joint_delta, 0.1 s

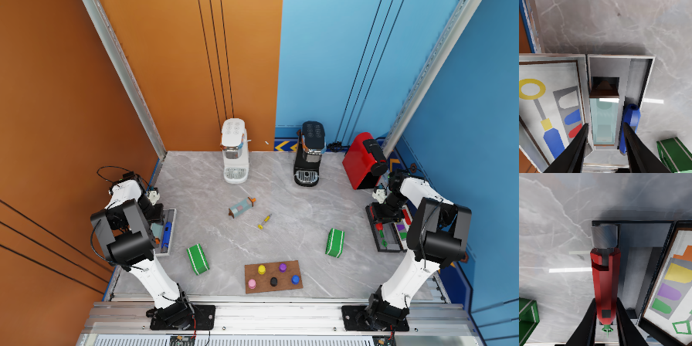R joints -18 109 78 -60 0 -16, 324 -411 49, -2 1 -100, -3 -100 -1, 24. L joints 28 108 79 -60 1 22, 308 473 57, 1 0 -100, 10 -99 1, 47. Camera -123 59 877, 64 1 -76, 1 -100 0

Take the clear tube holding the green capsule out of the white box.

R499502490511499499476 L503498486513500508501
